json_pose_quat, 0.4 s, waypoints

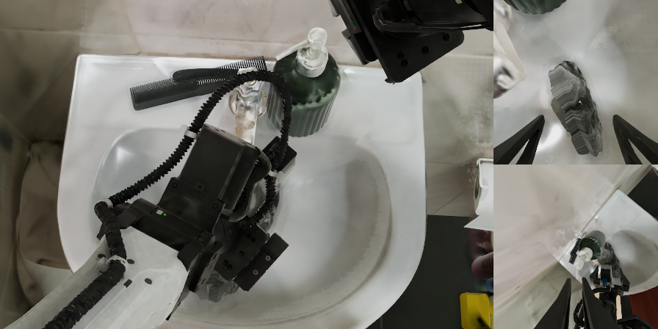R 379 -62 233, 41 15 -90, -84 -33 -43, 16. L 273 63 -5, 20 -29 -93, -82 -57 0, 93. Camera 148 77 663, 27 -6 -96, -21 -98 0
{"right": {"position": [0.379, -0.062, 0.233], "rotation": [0.183, -0.804, 0.551, -0.127], "gripper": 0.016}, "left": {"position": [0.273, 0.063, -0.005], "rotation": [0.086, 0.871, -0.456, 0.159], "gripper": 0.093}}

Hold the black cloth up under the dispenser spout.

{"right": {"gripper": 0.015}, "left": {"position": [0.255, 0.082, -0.045], "rotation": [0.097, 0.890, -0.391, 0.212], "gripper": 0.094}}
